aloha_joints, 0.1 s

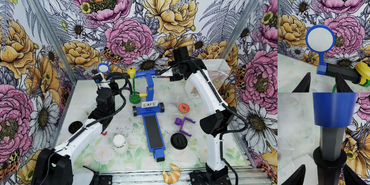R joints 20 124 142 -65 9 -82, 521 -143 289, 68 9 -73, 72 10 69, 66. L joints -23 76 52 24 -29 -20, 424 215 322, 99 10 -1, 10 -93 35, 44. Camera -109 72 860, 64 -2 -77, -3 -100 0
[-0.395, 1.321, 0.904, 0.411, -0.509, -0.356, 0.47, 0.342, 2.159, 2.470, -1.137, 0.149, -1.430, 0.70]

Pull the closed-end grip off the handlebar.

[-0.395, 1.321, 0.904, 0.411, -0.509, -0.356, 0.47, 0.332, 2.149, 2.446, -1.096, 0.150, -1.433, 0.70]
